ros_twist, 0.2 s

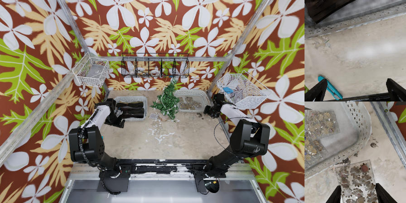R 391 -411 99, 35 -18 -92, -45 -89 0, 55. L 285 338 98, -1 1 -100, -25 -97 0, 90. Camera -47 67 800, 63 0 -78, 0 -100 0

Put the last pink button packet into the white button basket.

right_twist: {linear: {x: 0.105, y: 0.015, z: 0.024}, angular: {x: 0.03, y: 0.07, z: 0.15}}
right_gripper: {position: 0.035}
left_twist: {linear: {x: 0.000, y: 0.000, z: 0.000}, angular: {x: 0.00, y: 0.00, z: 0.00}}
left_gripper: {position: 0.090}
